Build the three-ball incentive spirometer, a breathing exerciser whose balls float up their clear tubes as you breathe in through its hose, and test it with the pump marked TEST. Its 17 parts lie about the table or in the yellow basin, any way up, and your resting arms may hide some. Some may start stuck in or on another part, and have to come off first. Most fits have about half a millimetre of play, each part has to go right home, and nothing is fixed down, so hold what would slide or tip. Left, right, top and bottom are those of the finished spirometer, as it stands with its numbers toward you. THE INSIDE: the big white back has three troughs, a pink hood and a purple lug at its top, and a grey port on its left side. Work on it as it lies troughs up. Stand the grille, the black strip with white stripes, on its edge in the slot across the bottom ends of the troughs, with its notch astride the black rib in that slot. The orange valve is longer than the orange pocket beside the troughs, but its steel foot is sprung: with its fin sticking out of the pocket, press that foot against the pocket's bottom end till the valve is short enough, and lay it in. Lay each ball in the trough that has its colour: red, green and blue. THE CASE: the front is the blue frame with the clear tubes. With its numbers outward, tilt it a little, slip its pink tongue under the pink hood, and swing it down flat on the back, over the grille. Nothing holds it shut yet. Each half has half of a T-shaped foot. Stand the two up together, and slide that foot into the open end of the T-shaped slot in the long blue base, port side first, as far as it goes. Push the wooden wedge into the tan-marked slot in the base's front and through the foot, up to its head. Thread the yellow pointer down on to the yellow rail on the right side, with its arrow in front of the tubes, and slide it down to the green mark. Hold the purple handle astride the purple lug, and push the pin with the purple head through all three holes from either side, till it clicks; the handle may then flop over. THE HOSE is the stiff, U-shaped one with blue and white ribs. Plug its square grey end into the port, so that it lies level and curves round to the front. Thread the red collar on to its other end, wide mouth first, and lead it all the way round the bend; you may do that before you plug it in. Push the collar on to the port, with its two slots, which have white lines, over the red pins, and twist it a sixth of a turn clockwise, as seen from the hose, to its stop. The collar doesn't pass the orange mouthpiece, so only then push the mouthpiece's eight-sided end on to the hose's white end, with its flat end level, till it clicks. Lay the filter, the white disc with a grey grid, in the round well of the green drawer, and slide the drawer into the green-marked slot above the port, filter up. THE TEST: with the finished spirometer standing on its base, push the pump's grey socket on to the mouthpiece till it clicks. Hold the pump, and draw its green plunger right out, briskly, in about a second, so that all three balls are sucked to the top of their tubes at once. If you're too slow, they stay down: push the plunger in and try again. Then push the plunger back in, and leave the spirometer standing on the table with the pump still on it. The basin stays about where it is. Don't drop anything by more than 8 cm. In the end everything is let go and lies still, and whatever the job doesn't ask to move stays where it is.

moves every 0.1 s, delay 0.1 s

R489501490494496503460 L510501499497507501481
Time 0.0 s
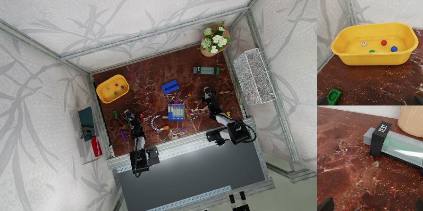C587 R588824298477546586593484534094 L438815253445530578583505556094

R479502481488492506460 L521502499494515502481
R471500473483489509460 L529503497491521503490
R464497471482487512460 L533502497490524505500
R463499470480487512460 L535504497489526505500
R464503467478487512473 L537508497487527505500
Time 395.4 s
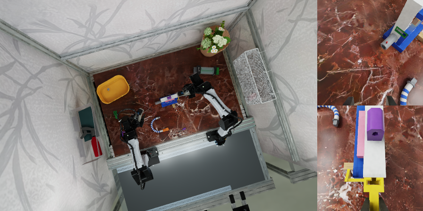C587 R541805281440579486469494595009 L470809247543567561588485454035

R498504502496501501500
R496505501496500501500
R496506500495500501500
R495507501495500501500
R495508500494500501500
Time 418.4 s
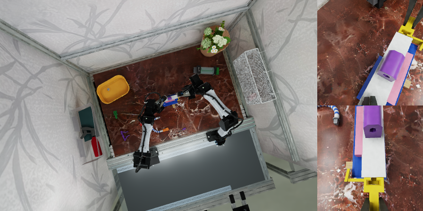C587 R542806279442581486473497596010 L508804273557562553571495430000

R499506500 L499503499
R499506500 L499503499
R500506499 L499503499
R500506499 L500503499
R500506499 L500503499
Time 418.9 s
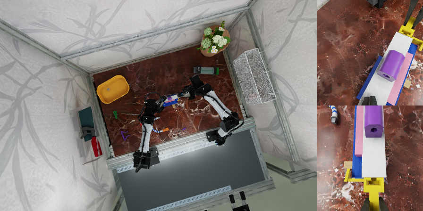C587 R542806279442581488473494596010 L508804273557562553571495430000

R500506499 L500503499
R500506499 L500503499
R500505499 L500503499
R500505499 L500502499
R500505499 L500503499
R500505499 L500503499
R500505499 L500503499
R500505499 L500503499
R500505499 L500503499
R500505499 L500502499
R500504499 L500502499
R501504499 L500503499
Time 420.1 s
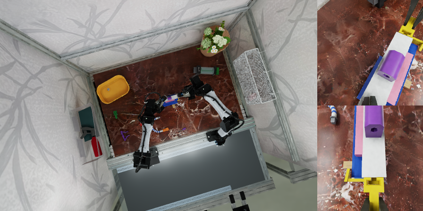C587 R541807279442581489473494596010 L508804273557563553571495430000

R501505500 L501503498
R500505501498500499500 L501502498
R500507501 L501503498
R500510501 L500502499
R500512501 L500502499
R500514501 L501502498
R501516501 L501502498
R501517501 L501502498
R501515501497500498500 L501502498
R501513501497500498500 L501502498
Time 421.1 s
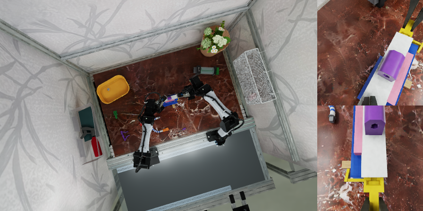C587 R541808279441580490473493596010 L508804273557563554571495430000

R501512500497500498500 L501502498
R501512500497500498500 L501502498
R501512501497500498500 L501502498
R501512500497500498500 L501502498
R501511500497500499500 L501502498
R501509500 L501502498
R501508500 L501502498
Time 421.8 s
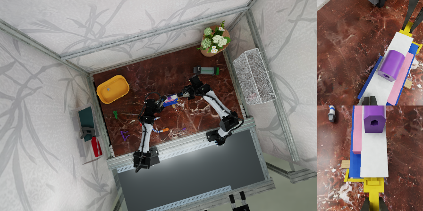C587 R541809279442581489473494596010 L508804273556563554572495430000

R501507500 L501502498
R501506500 L501502498
R501506500 L501502498
R501505500 L501502498
R501504500 L501503498
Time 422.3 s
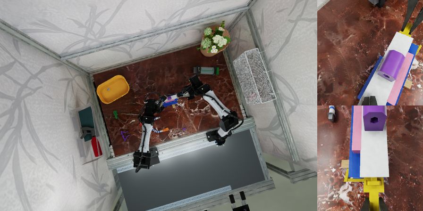C587 R541810279442581488473494596010 L508804273556563554572495430000

R501504500 L501502498
R501503500 L501502498
R501503500 L501502498
R501502500 L501502498
L501502498
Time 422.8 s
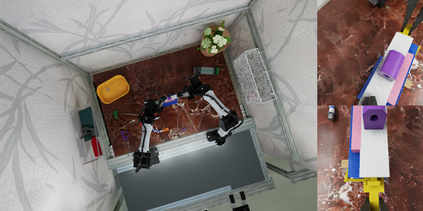C587 R541811279442581488473495596009 L508804273556563554572495430000

L501502498
L501502498
L501502498
L501502498
L501502498
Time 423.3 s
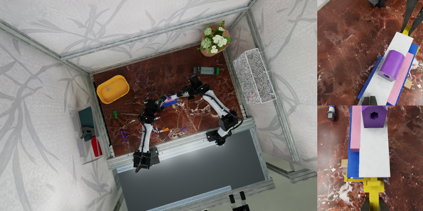C587 R541812279443581488473496596009 L508804273556563554572495430000

L501502498
R500497501 L501502498
R500497501 L501502498
R500497501 L501502498
R500496501 L501502498
R499499501501500500500 L501502498
R498502500501499498500 L501502498
R498505500 L501502498
R498507501501500497500 L501502498
R498509501501500496500 L501502498
R498510501501500496500 L501502498
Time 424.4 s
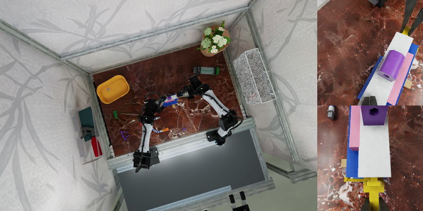C587 R541813279443581487473496596009 L508804273556563554572495430000

R498511501501500496500 L501502498
R498512501502500497500 L501502498
R499513500501500497500 L501502498
R499513500501500497500 L501502498
R499512500501500497500 L501502498
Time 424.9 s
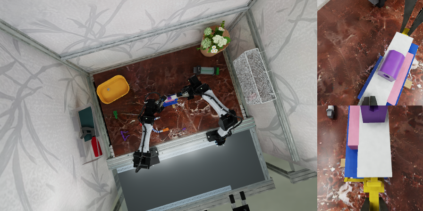C587 R541814279443581487473497596009 L508804273556563554572495430000

R499510500501500497500 L501502498
R499509500501500497500 L501502498
R499507500501500497500 L501502498
R499506500501500497500 L501502498
R499505500501500497500 L501502498
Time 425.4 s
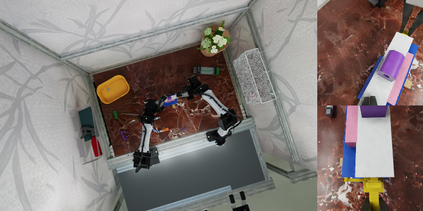C587 R541815279443581487473497596009 L508804273556563554572495430000

R499505500501500497500 L501502498
R499504500 L501502498
R499504500 L501502498
R499504500 L501502498
R499504500 L501502498
R499503499 L501502498
R499503500 L501502498
R499503500 L501502498
R499503500 L501502498
R499503500 L501502498
R499503500 L501502498
R499503500 L501502498
R499504500 L501502498
R499505500 L501502498
R499506500 L501502498
R499507500 L501502498
R499507500 L501502498
R499508500 L501502498
